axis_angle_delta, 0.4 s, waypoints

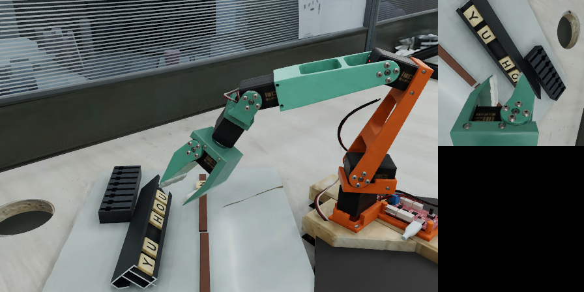R 186 26 71, 52 4 -85, 81 -35 48, 21. Camera 53 400 298, 21 -88 -42, -97 -23 -1

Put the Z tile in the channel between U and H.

position: -0.3 -3.8 -0.9; rotation: -0.56 0.54 0.63 23.7; gripper: 2.1
